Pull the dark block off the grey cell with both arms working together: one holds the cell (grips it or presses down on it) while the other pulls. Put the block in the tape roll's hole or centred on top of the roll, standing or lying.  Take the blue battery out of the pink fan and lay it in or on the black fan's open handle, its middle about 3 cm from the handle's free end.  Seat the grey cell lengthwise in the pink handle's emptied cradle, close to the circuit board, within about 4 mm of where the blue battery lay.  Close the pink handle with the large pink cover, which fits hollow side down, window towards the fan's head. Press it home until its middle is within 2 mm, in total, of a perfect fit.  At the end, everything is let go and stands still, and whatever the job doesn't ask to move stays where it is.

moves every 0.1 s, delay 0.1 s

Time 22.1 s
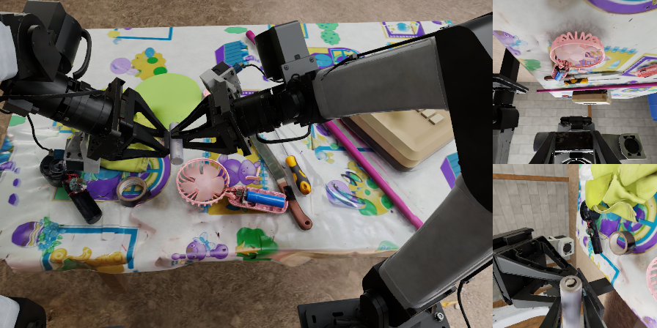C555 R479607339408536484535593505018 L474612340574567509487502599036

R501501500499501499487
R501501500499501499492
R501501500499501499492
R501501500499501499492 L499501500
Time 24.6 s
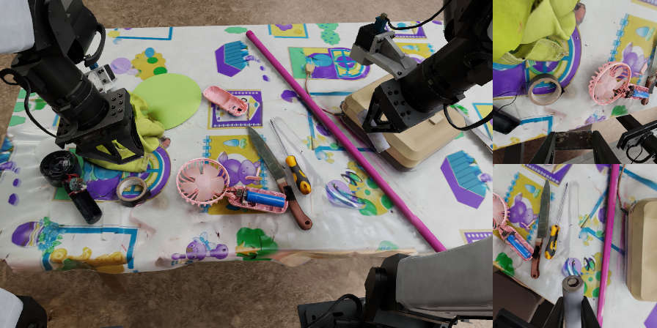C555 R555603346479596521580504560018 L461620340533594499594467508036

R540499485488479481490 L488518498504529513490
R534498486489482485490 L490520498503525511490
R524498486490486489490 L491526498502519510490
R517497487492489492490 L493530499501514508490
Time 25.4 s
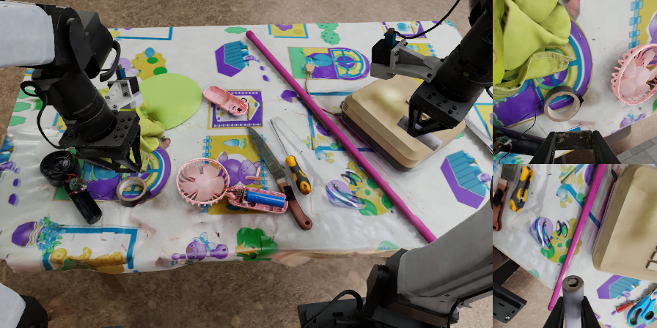C555 R568603345495599509565496576018 L459630339524597497595476481036

R502497491496499499490 L496519499500504505490
R501497491496500499490 L495516497499504505490
R501497491496500500490 L495515495498504505490
R501497491496500500490 L495514494498504505490
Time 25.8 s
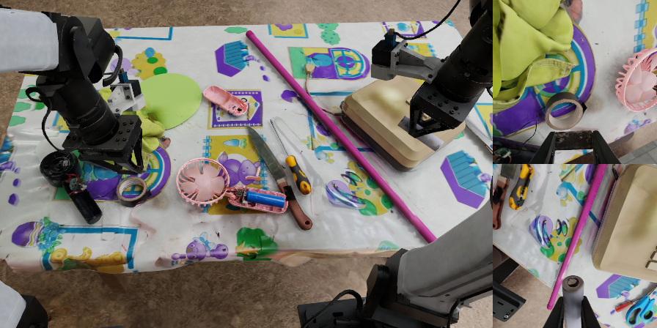C555 R569603345496599509564496577018 L459631340524597499595476481036

R500497491496500500490 L495514493497504505490
R500497491496499500490 L495514493497504505490
R500497491496499500490 L495514493497504505490
R500497491496499500490 L495514493497504505490
R500497491496499500490 L495514493497504505490
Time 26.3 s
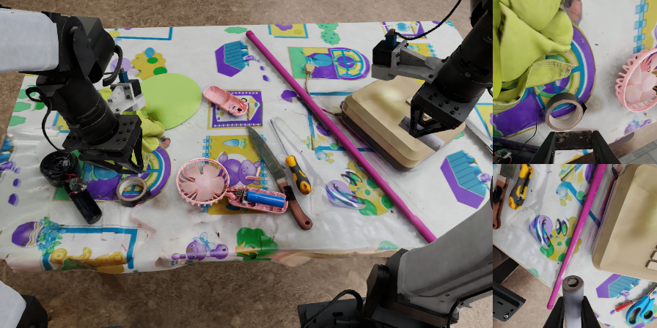C555 R569603345496599509564496577018 L459631340524597498595477480036

R500497491496500500490 L496512493498503504490
R500497493496500500490 L498507496499502503490
R500498494497500499490 L499503499
R500498494
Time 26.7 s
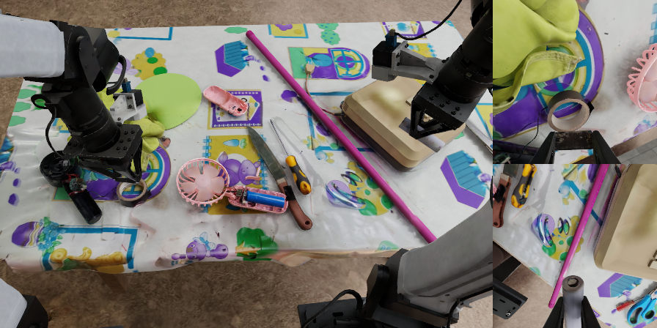C555 R569603344495600508564497577018 L458634338520598496595479478036

R500498494
R500498494
R500498494
R500498494
R500498494
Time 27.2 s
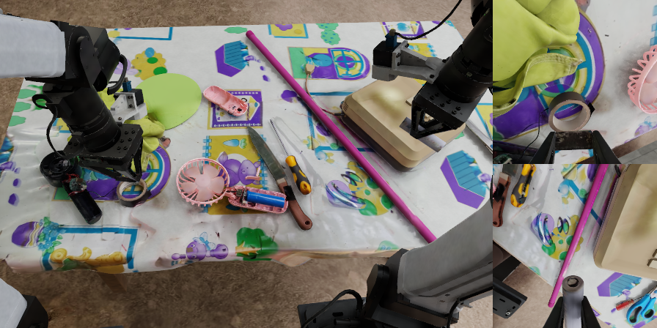C555 R569603344496600507564497577018 L458634339520598496595480478036

R500498495
R500498497
R500499499
hold
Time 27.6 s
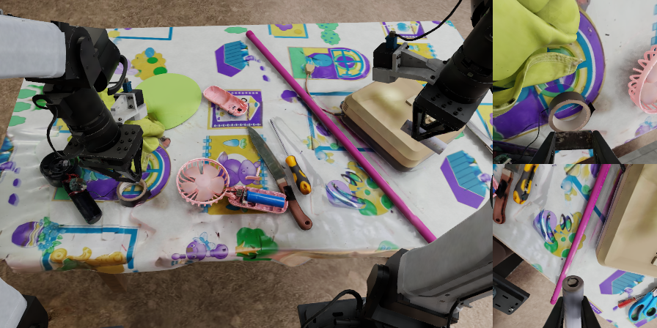C555 R569602343496600505564498577018 L458635339520598496595480478036

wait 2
L500502500
L500504500
L500507500
L501508500
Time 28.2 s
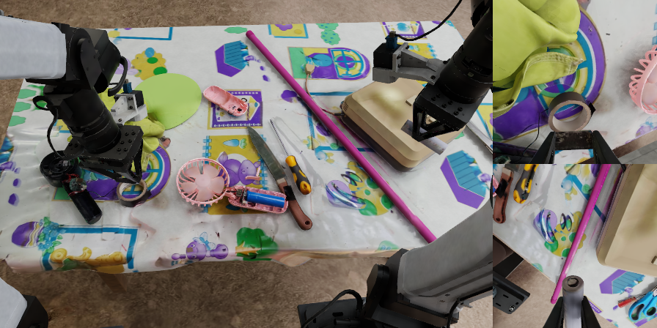C555 R569602342496600505564498577018 L458636338520598496595480478036

L501509501
L501508502
L501507502
L501504502
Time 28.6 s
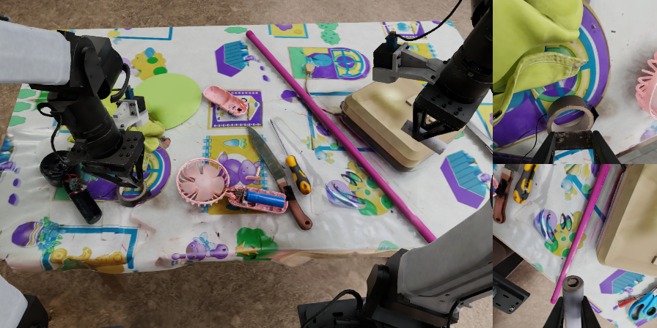C555 R569602342496600505564498577018 L458638338520598495595480478036

L501502502
hold
hold
hold
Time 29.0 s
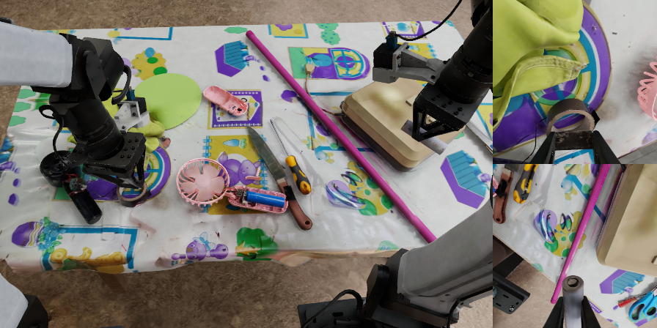C555 R569602342496600505564498577018 L458639338520598496595480477036

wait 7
L500503500
L499506501
L499506500
L499504499
L499501499500500500514
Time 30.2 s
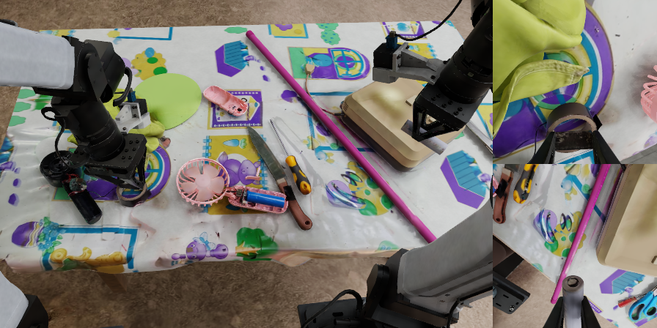C555 R569602342496600505564498577018 L458640339520598496595480477036

L499501499500500500512
L499501499500500500509
L497502499
L497499499
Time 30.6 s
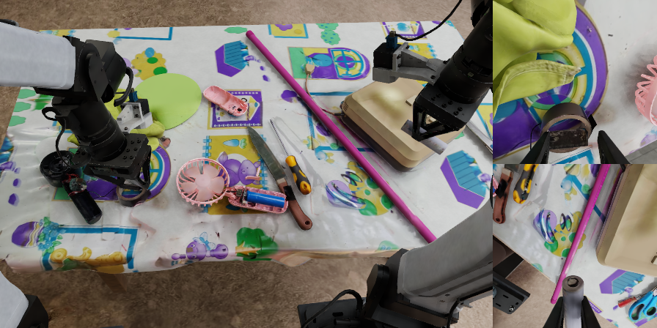C555 R569602343496600505564498577018 L459640338522598496595478477047

L496495499
L497487500500500501496
L498478500
L506470500502507501490
L514464501504513501492
L531467499507527501500
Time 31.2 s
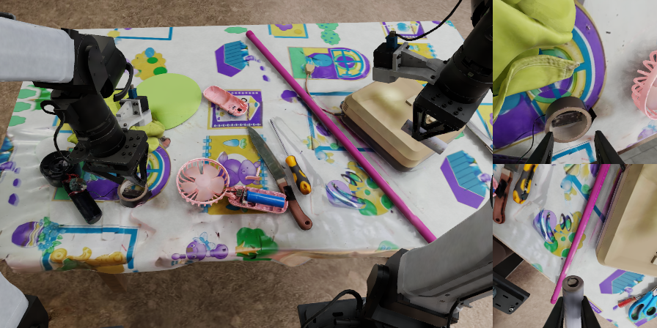C555 R569602343496600505564498577018 L461635338520598494594480474037

L543472496509538501500
L553479493510548500500
L558481494512553500500
L561483497513556500500
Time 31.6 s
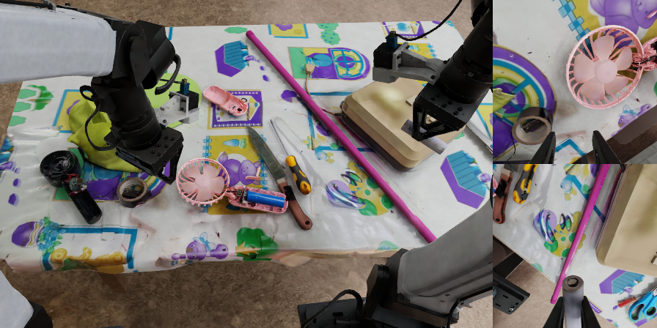C555 R569602343496600505564498577018 L478629335517598495574484434037

L563486498513557500500
L561490498512554500500
L557490498511551500500
L550490500511545500500
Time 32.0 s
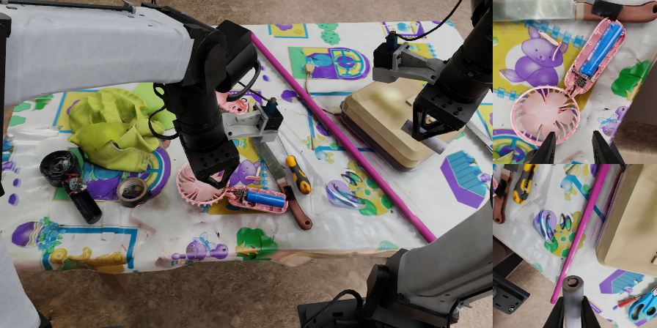C555 R569602343496600505564498577018 L500627333516599498526494404037

L544490501510540500500
L533495500508531500500
L525499500506525501500
L514507500504517501500
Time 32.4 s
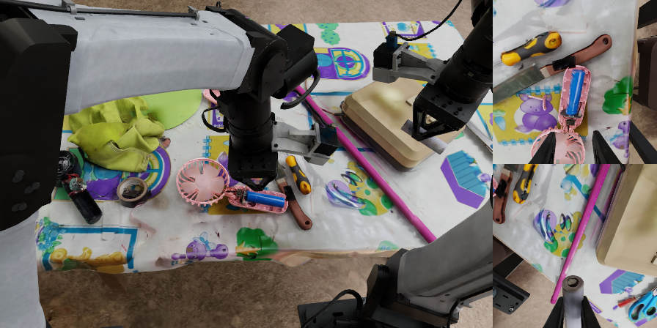C555 R569602343496600505564498577018 L512626331516599500492501400037

L508513502503512500500
L503516502503507499500
L500519501502504499500
L500517501501503499500
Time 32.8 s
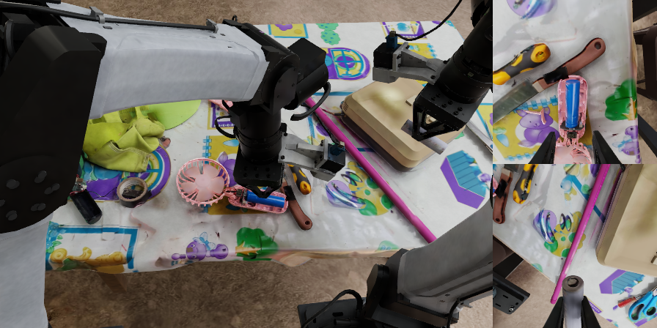C555 R569602343496600505564498577018 L513631330514599500484502401037

L502512502502503499500
L503506503502502499500
L502503502
L502502501
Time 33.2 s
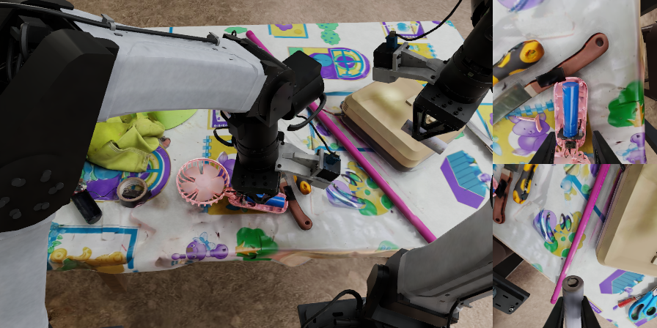C555 R569602343496600505564498577018 L513633330514599501483503402037

L501502501
hold
hold
hold
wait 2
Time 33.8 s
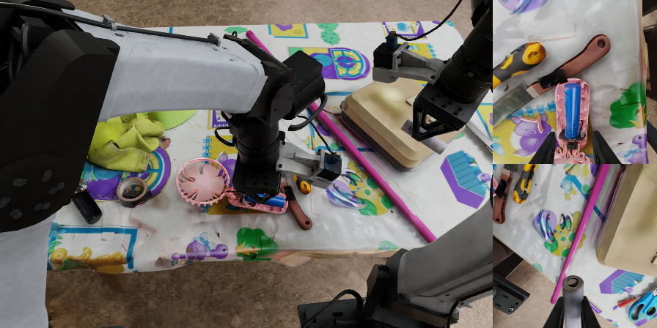C555 R569602343496600505564498577018 L513633331515599501483504402037

hold
hold
hold
hold
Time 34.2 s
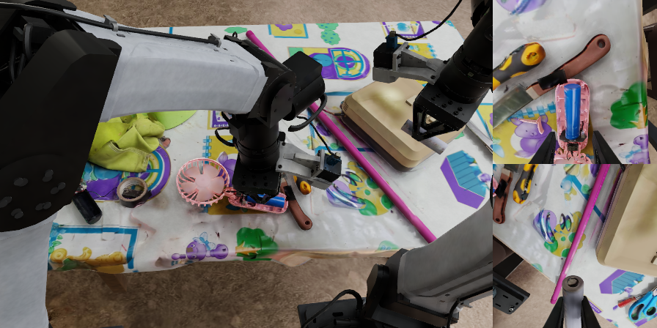C555 R569602343496600505564498577018 L513634331515599501482504402037

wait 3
L500504501
L500507502
L500511502
L500511502
L501510502
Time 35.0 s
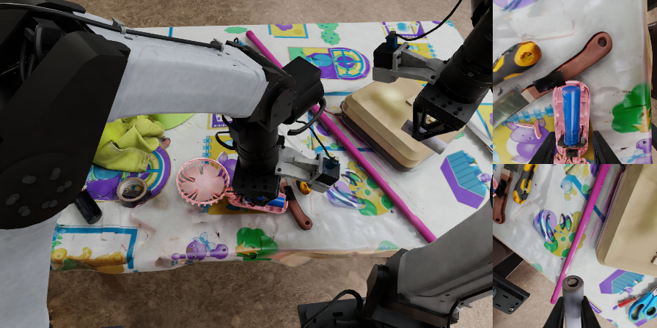C555 R569602343496600505564498577018 L513637330514599500481503402037

L501508503
L502507503
L501507502
L501506502
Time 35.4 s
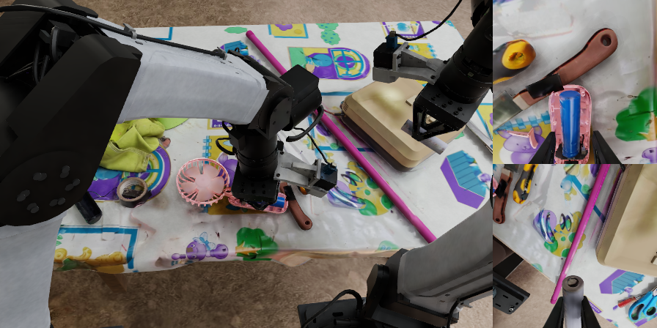C555 R569602343496600505564498577018 L513640331514599501481503402037

L501504502
L501501502
hold
hold
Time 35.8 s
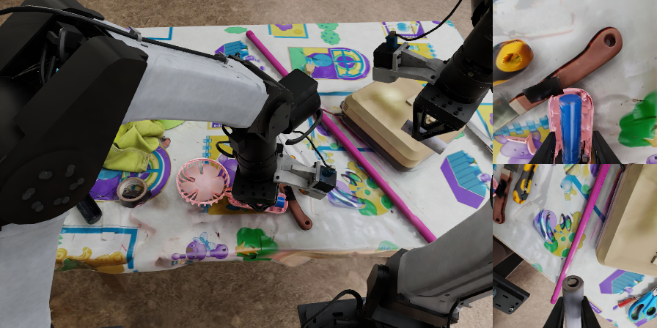C555 R569602343496600505564498577018 L513641331514599501481504402037

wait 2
L499499502
L498499503
L499499503
L498499503
L499499502
L499499502
L499499502
L499499502
L499499502
hold
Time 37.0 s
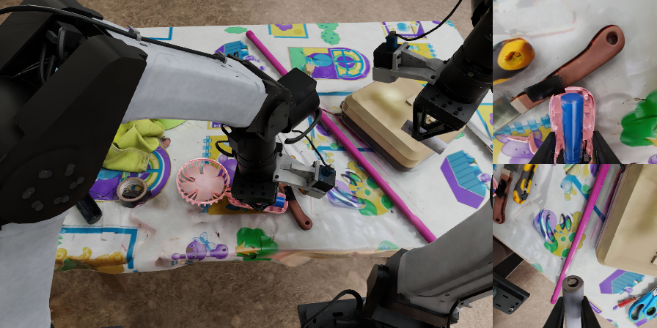C555 R569602343496600505564498577018 L513641331514599501481504402037

hold
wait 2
L501499500500500499493
L501499500500500499493
L501499500500500499486
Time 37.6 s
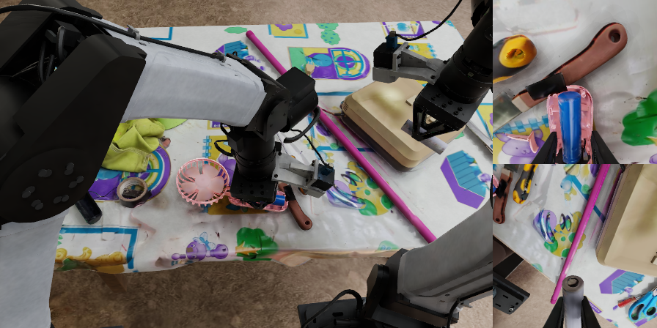C555 R569602343496600505564498577018 L513641332514599501481504402031

L501499500500500499486
L501499500500500499486
L500499498499501500489
L500499498499501500489
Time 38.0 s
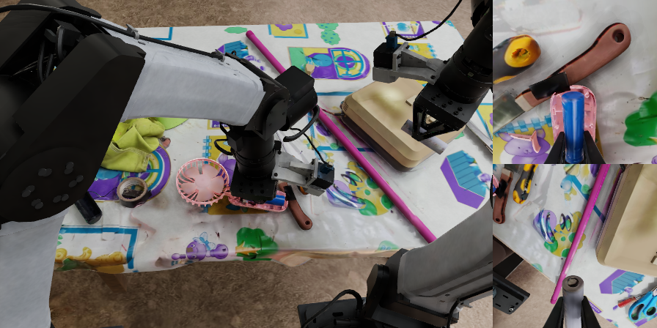C555 R569602343496600505564498577018 L513641332515599501481504402018

L501499498499501500490
L501499498499500500493
L501499498
L501496499
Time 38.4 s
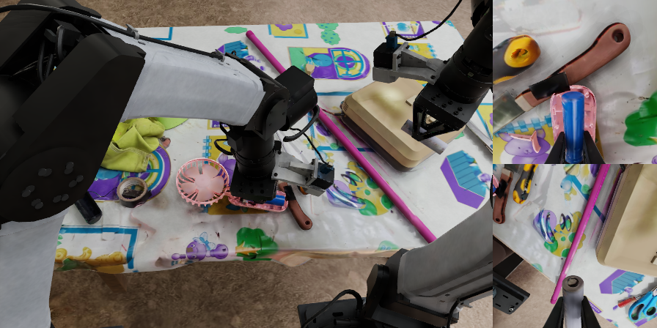C555 R569602343496600505564498577018 L513641332515599501481504402018

L501493499
L502484499
L502475499
L500466499500498499490
L498460499500495499490
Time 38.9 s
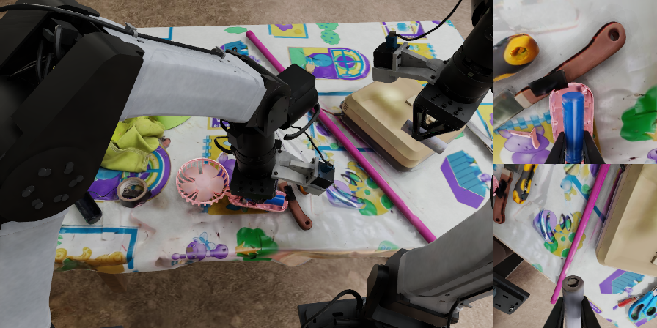C555 R569602343496600505564498577018 L512639332514599500481503402018

L489461495499485499490
L482464492497475500490
R494501499500498500490 L470473487495462501490
R488503498499497500490 L460484481492453503490
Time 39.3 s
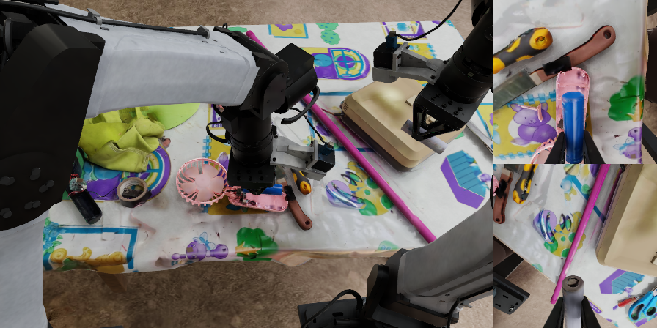C555 R569602343496600505564498577018 L509630331514599501498501400018

R472508495499493499490 L454492477491446504490
R459513492499490498490 L455492478491442504490
R445517490499487497490 L456491480493439504490
R440519490499485496490 L457491482494438505490
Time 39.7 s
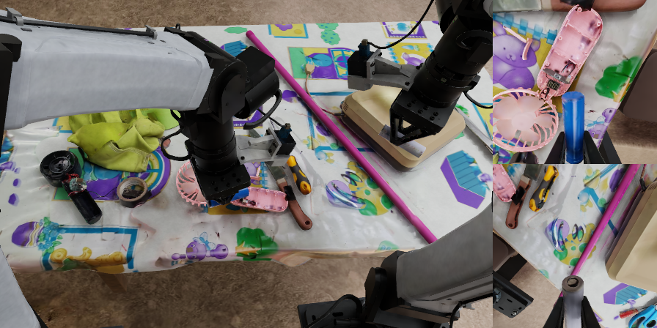C555 R556606341496600503553500585018 L494629325510600497549493413018

R439521492500485494490 L458492482494438505490
R439522492501486494490 L457493482494438506490
R441522494502487494490 L458494482495439507490
R441522495503488494490 L459494482495441507490
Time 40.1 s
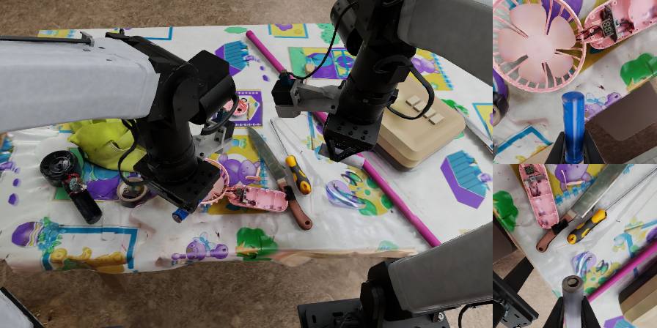C555 R533611336498600502531499595018 L481629320507600495589491456018

R446524497503491494490 L462495483496444507490
R450525497503493494490 L464495484496447507490
R464524499503497495490 L467496485496452507490
R474523501503499496490 L470496486496456507490
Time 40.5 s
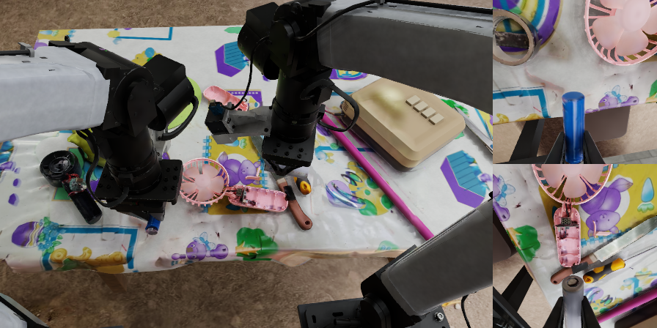C555 R515618333502600503516497599018 L470628317506600494600494507018

R487524503503501497490 L473496487496461507490
R495527502503501497490 L475496487497465507490
R501528500502501497490 L477496488497469506490
R502526500502501497490 L478497488497472506490
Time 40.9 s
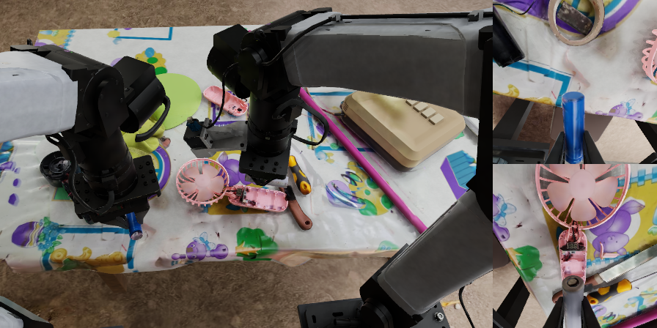C555 R511625333503600504516496599018 L463628315505600492591498541018

R502520502502501498490 L479498491498475506490
R501516502 L480500492498478506490
R501511502 L479503497498483505490
R502508502 L478505502498487505490
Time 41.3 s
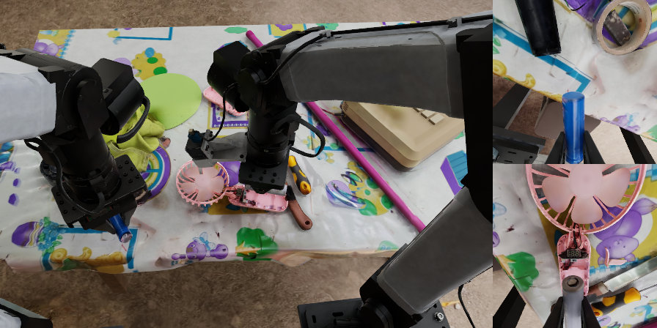C555 R511628333502600505517494598018 L458629314505599491580501560018

R503507501 L480507507499493505490
R504507500500500497490 L482509509499497505490
R504507499500500497490 L486508508500499504490
R504507499500500497490 L488505507501501504490
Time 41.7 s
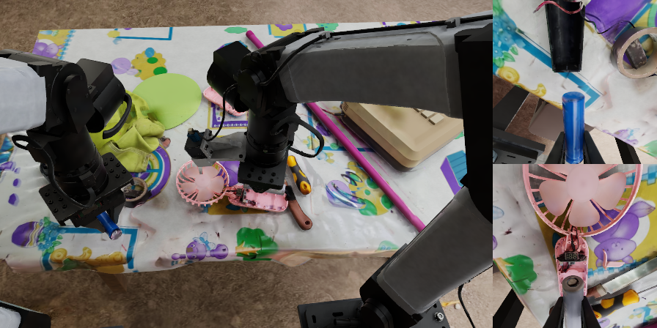C555 R511628333502600506517494598018 L453631316505599489575503566018

R504507499500500497490 L492502504501501503490
R504507499500500496490 L493501501501501504490
R504507498500500496490 L494501500500501504490
R504506498500500497490 L494500499500501504490
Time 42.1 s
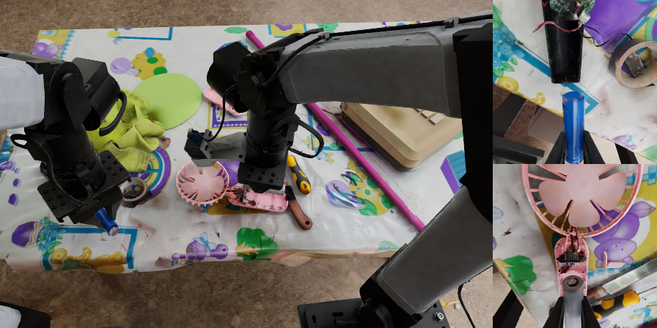C555 R511629333502600506517494598018 L453632318505599491575502566018

R504504499 L494500498500501504490
R503504499 L494500498500501504490
R503503500 L494500498499501504490
R503503500 L494500498499501504490
R503503500 L494500498499500504490
R503503500 L494500498500500504490
R503503500 L494500498500500504490
R503503500 L494500498500500504490
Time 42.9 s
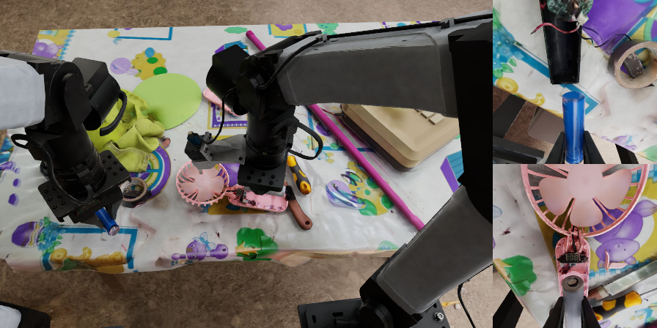C555 R511630333503600506516494598018 L453632318505599491576502565018

R502502499 L494500498500500504490
R501502499 L494500497499500504490
L495500497499500503490
L496499497
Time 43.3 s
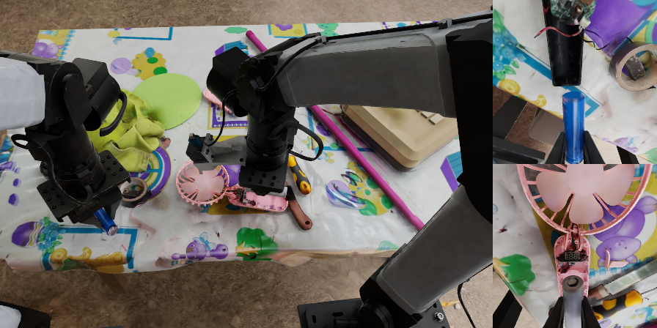C555 R512630333504600506517493598018 L452632318504600491576503565018

L497499497
L497499497
L497499497
L497499497
L498499497
L498499498
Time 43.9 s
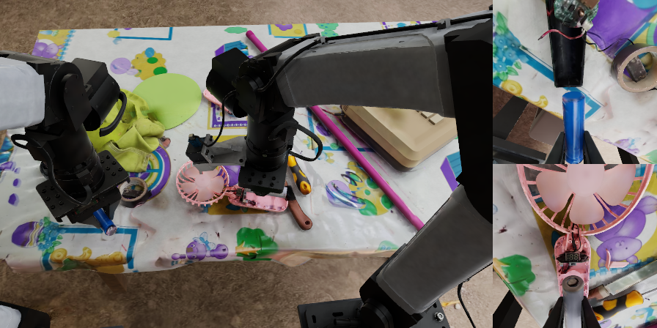C555 R512630333504600506517493598018 L451632318503600491576504565018

hold
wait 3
R500501500 L498501501
R501503501 L496503504
R501505501 L494506506500501500490
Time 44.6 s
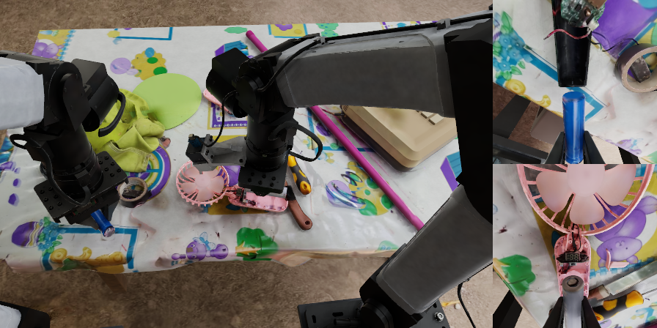C555 R512630333504600506517494598018 L450632318502599490575505566018

R501506502500499500490 L494508508
R500506502 L495508509501502500490
R500505503 L495507510502503500490
R500503503 L497505509502502500490
